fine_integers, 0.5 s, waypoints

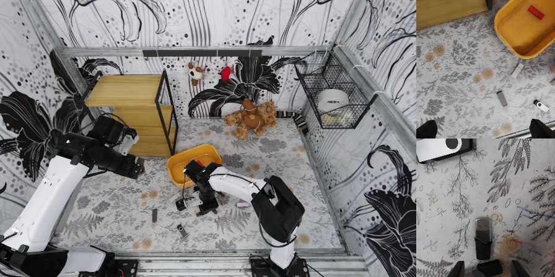R 213 -31 50, -8 18 -98, 93 36 -1, 44. L 269 210 269, 35 -11 -93, -30 -95 0, 92. Camera -111 -72 883, 63 2 -78, 0 -100 -3
21257,-3067,5033,-16836,-24465,-1556,4351,26917,20969,26940,30002,-4591,5626,9200

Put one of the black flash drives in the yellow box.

20874,-3221,671,-16802,-24462,-1540,4398,26916,20971,26939,30013,-4561,5631,9200
